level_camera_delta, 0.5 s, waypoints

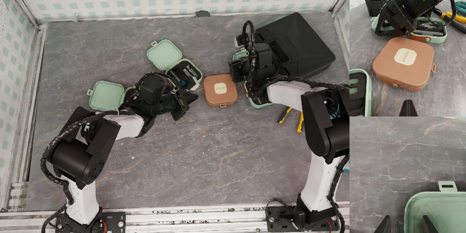R 197 848 539, -24 63 74, 95 0 31, 35. L 47 823 393, 82 42 39, 43 -1 -90, 0. Camera 880, -2 93 37, 100 2 0

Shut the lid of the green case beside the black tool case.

R500500500499500500465 L499499500500500500500
